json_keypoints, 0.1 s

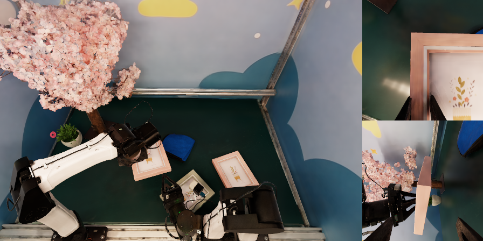R 156 -18 157, 90 43 0, 0 0 -100, 85. L 257 117 173, 37 19 -91, 35 -94 -5, 25. Camera -130 -75 868, 64 0 -77, 1 -100 0
{"right": {"points": [47.8, -69.4, 156.7, 156.1, -17.6, 208.9, 156.2, -18.0, 104.3]}, "left": {"points": [211.8, 94.2, 281.6, 264.5, 96.0, 171.6, 249.0, 137.8, 173.8]}}

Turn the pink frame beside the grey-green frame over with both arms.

{"right": {"points": [48.2, -68.5, 156.3, 157.0, -17.4, 208.0, 157.0, -18.1, 104.0]}, "left": {"points": [220.3, 75.2, 301.9, 273.9, 89.8, 195.0, 265.4, 107.9, 195.1]}}
